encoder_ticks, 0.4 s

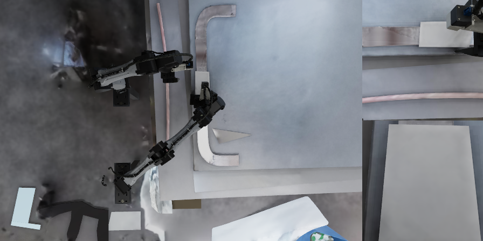R joints 40 156 144 -52 -31 -42, 415 208 42, -3 64 -77, 100 0 -4, 92. L joints 13 78 98 -83 5 11, 281 298 308, 48 2 -88, 1 -100 -2, 93. Camera 240 68 2000, 3 0 -100, 100 -2 3
2502,3819,3686,1462,1700,1571,92,2195,2930,3166,1108,2108,2177,93

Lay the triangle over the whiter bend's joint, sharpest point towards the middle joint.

2503,3805,3697,1438,1711,1582,93,2195,2930,3166,1108,2108,2177,92
